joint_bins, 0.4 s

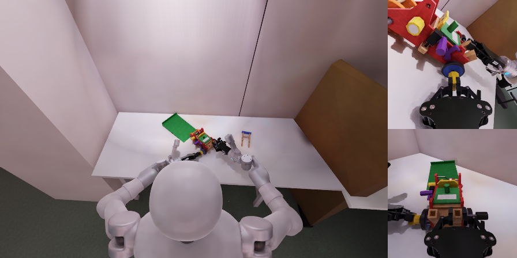R joints 36 41 -49 -77 50 4 20, 604 -129 79, 70 68 -22, 69 -73 -2, 18. L joints -41 32 66 -75 -92 9 -17, 542 -20 34, 53 -83 -19, -51 -49 71, 7. Camera -122 -31 1109, 63 4 -78, 4 -100 -1

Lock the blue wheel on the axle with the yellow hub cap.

128 128 128 128 128 128 128 13 125 123 128 134 129 129 127 0
